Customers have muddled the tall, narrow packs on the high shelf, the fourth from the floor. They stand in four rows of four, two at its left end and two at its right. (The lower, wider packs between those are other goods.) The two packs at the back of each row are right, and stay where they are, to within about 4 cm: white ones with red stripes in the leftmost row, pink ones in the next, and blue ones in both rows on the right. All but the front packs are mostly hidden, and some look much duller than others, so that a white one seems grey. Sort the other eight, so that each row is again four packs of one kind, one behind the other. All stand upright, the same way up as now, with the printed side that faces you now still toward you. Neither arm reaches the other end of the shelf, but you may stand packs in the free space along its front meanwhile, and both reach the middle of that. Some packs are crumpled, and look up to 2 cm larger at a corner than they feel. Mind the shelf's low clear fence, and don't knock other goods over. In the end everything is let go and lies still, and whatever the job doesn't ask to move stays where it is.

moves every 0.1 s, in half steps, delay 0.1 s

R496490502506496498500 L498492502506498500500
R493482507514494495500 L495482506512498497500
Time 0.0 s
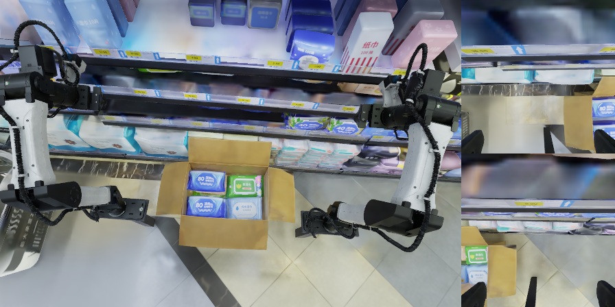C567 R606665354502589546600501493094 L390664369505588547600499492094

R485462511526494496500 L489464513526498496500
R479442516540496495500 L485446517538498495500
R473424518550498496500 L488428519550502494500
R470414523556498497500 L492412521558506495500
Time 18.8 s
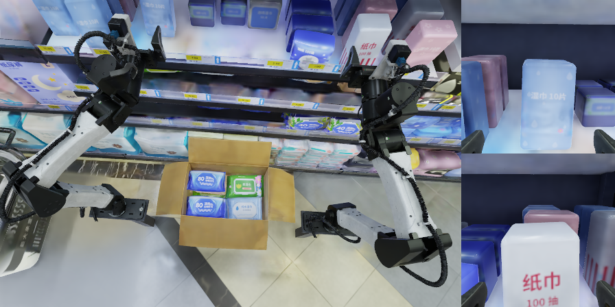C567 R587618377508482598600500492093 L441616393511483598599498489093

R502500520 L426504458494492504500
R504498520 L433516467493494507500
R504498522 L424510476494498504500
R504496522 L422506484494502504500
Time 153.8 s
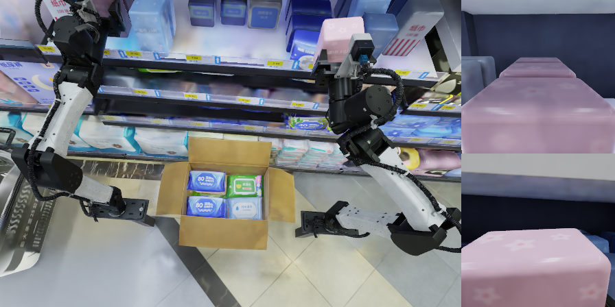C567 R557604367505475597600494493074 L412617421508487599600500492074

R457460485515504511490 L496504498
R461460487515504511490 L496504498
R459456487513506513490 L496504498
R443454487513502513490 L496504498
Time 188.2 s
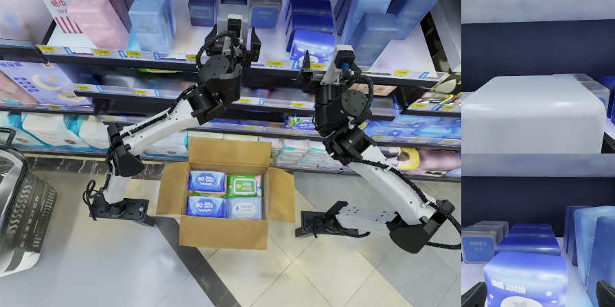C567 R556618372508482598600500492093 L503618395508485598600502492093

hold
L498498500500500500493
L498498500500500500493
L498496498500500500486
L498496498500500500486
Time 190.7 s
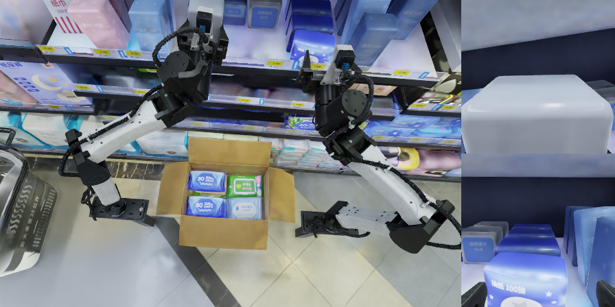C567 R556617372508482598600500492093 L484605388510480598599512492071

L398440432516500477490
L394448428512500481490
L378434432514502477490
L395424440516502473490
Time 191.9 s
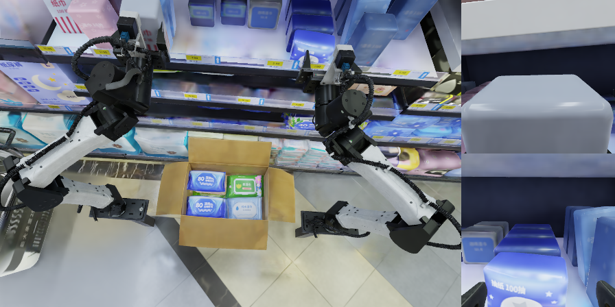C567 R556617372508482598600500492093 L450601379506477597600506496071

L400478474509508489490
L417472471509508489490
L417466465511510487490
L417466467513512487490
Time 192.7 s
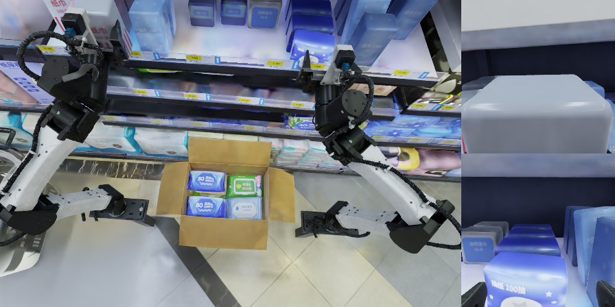C567 R556617372508482598600500492093 L424603382504479598600505497071

L411468467515510489490
L433464461515510489490
L442460457517514491490
L442458459519516492490
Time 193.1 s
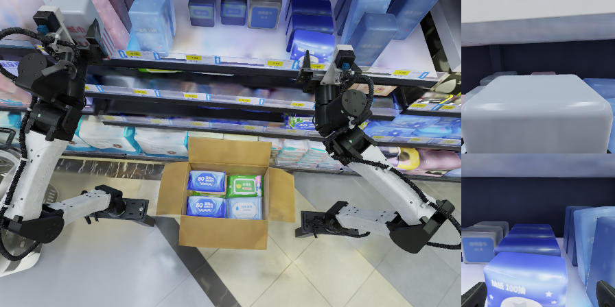C567 R556617372508482598600500492093 L411604384503482598600503498071

L424458460521512492490
L448454454521510492490
L462450451524516496490
L460448453526516498490
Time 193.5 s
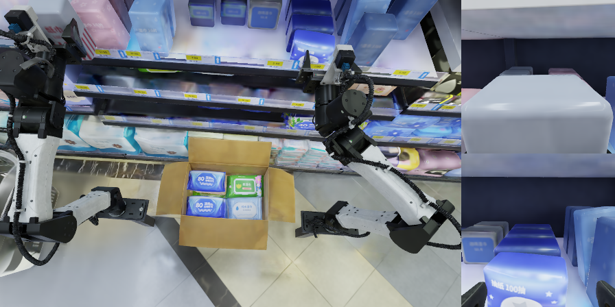C567 R556617372508482598600500492093 L397606385502484599600500498071

L440446455526512500490
L442446473526510500490
L457442491528514504490
L476440522529516506490
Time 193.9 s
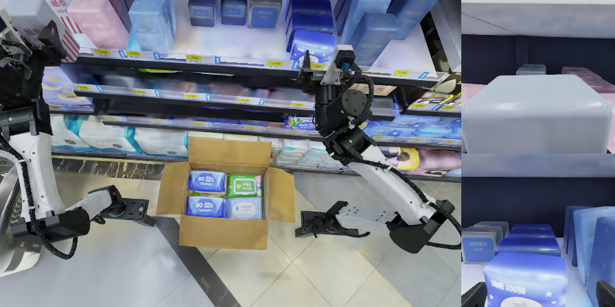C567 R556617372508482598600500492093 L383607385501485599600495498071

L485436539529512508490
L497426540531510510490
L497430540529504510490
L495434543529502510490
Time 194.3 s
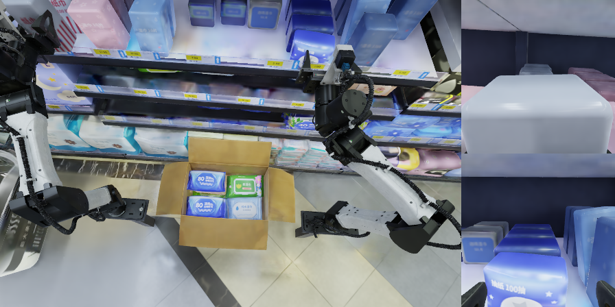C567 R556617372508482598600500492093 L377608397507485599599493492071

L500436524529500510490
L503460514523498508490
L512474501519498510490
L519458486523498512490
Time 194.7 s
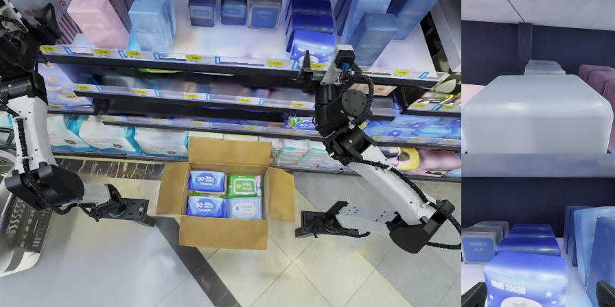C567 R556617372508482598600500492093 L374612407507487599599492492071

L519468482521498512490
L515478483519496512490
L513482485517496513490
L514474481519496512490
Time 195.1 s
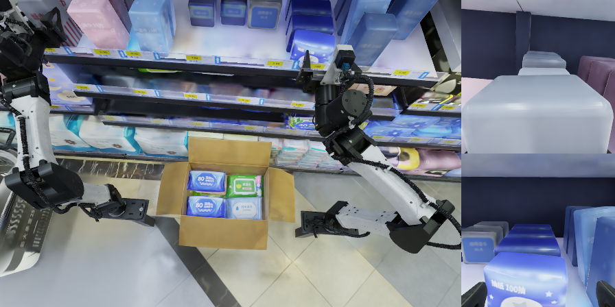C567 R556617372508482598600500492093 L375616408508490599599492491071

L512480481515496511490
L512480481515496511490
L510484481513496509490
L510490481511496507490
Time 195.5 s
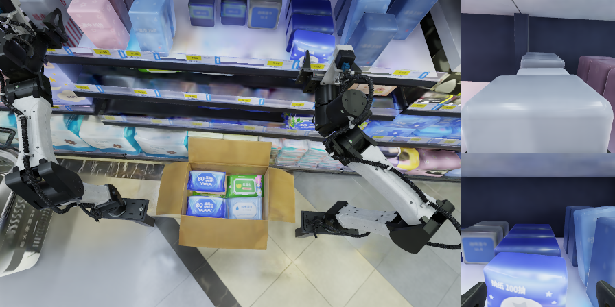C567 R556617372508482598600500492093 L375616409509488599599494491071

L510496481508496505490
L511500483506496505490
L511504483504496506490
L511504485504496504490
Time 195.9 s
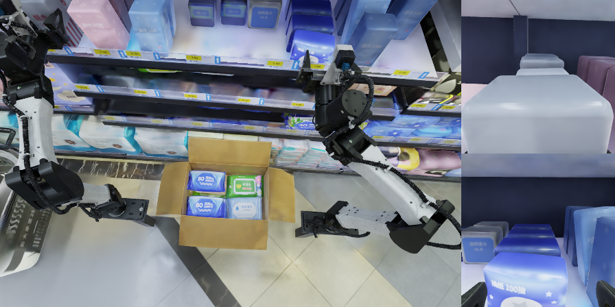C567 R556617372508482598600500492093 L375617409509486599599496491071

L509502485
L509502485
L509502485
L509502485
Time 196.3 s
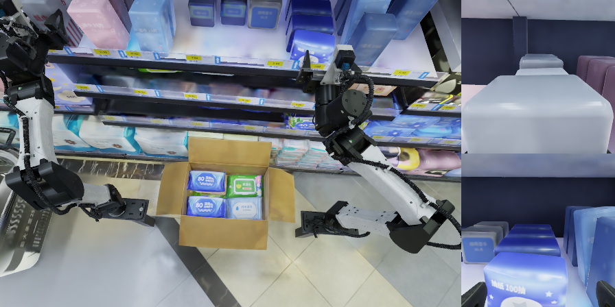C567 R556617372508482598600500492093 L375617409509486599600497491071

L509502485
L507502487
L503502492
hold
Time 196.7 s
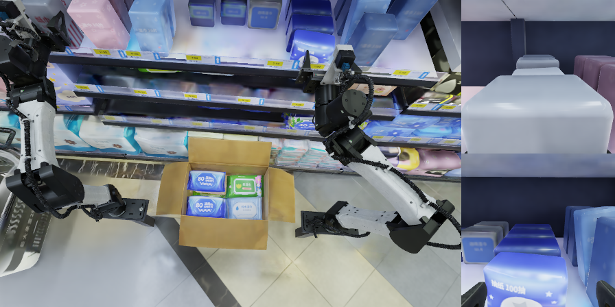C567 R556617372508482598600500492093 L377617407509485598600499491071

hold
hold
hold
L498500498498500500525
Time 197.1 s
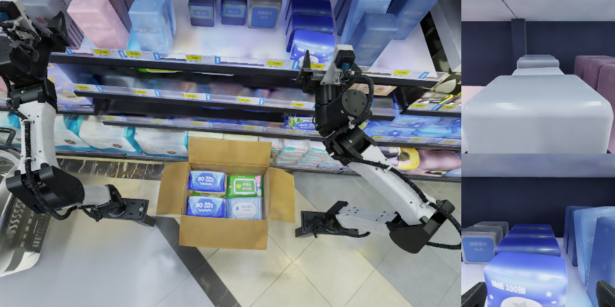C567 R556617372508482598600500492093 L377617407508485598600499492071

L498500496498500500525
L498498496500500500517
L496492494
L497486484
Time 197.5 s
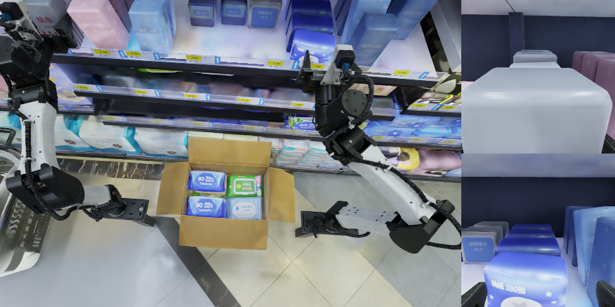C567 R556617372508482598600500492093 L378619407509487599600497490093

L496480472506498503500
L494476452506498503500
L493468434508498503500
L493466418508500505500
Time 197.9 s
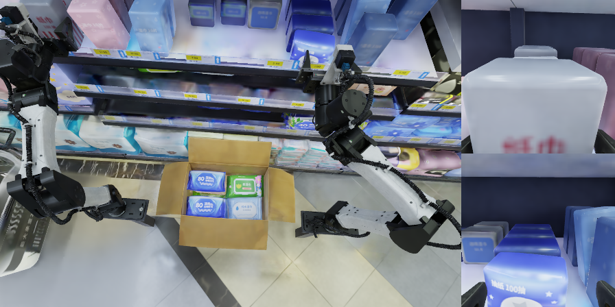C567 R556617372508482598600500492093 L377620404508489599600496492093

L497466410508502505500
L530474425506506505500
L564484447504508504500
L562490471502508504500
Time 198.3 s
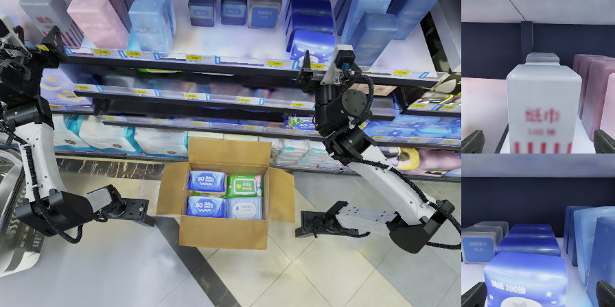C567 R556617372508482598600500492093 L375617392504486599600496496093

L567494486
L562496493500496504500
L576496494500494506500
L552490492503492508500
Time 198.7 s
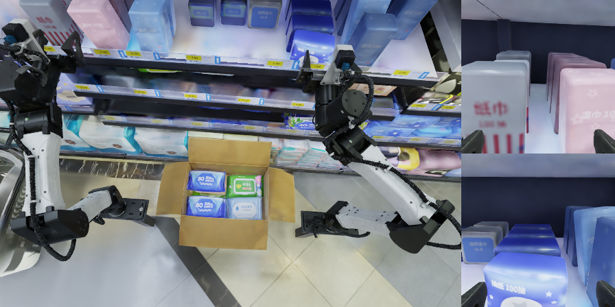C567 R556617372508482598600500492093 L389617388511486598599495488093

L543486490507486507500
L548486492507486507500
L567488490507488507500
L546482492507488507500
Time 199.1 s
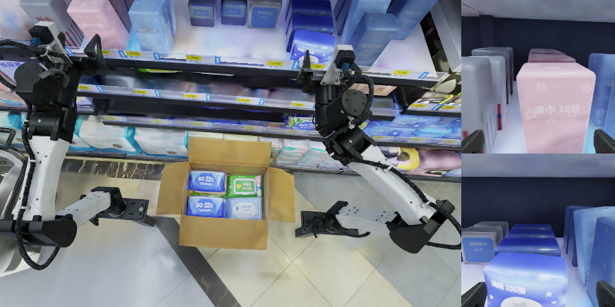C567 R556617372508482598600500492093 L405618387513488598599496486093

L538480493508484505500
L544480494508484505500
L566480495508488505500
L550480500508490503500
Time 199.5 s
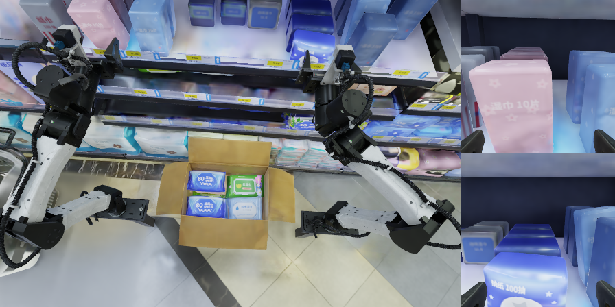C567 R556617372508482598600500492093 L417619385513489599599498487093

L545478506510486503500
L550470504512486501500
L564464501514490499500
L554460500514490499500
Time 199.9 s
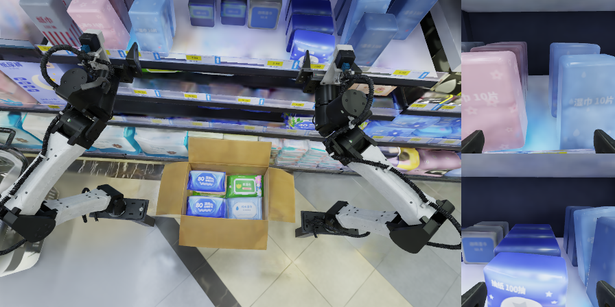C567 R556617372508482598600500492093 L428622385512492599599501488093

L534452501516488497500
L524442500518490495500
L524440498517492493500
L522444500517494493500
